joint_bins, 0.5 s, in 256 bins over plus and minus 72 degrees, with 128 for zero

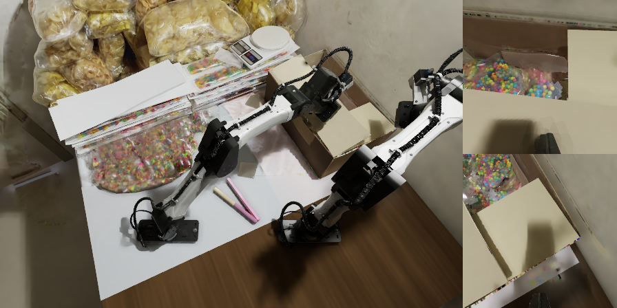R joints -53 90 102 -79 -23 -43, 255 -457 289, 54 -5 -84, -9 -100 0, 0. L joints -55 138 135 -34 3 2, 368 -312 202, 41 -69 -60, -85 -52 2, 0. Camera -198 8 896, 48 2 -88, 1 -100 -1

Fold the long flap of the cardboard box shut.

128 128 128 128 128 128 0 128 127 121 132 128 128 0
